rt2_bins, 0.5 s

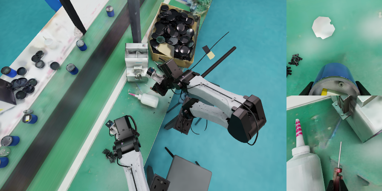R 229 -272 68, 54 13 -83, -10 -97 -22, 10. L 251 29 68, 25 -3 -97, -23 -97 -3, 58. Camera 153 3 778, 15 -28 -95, -90 -43 -2

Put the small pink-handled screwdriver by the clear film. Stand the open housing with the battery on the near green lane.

0 127 128 140 128 129 128 233 128 128 128 127 128 128 106
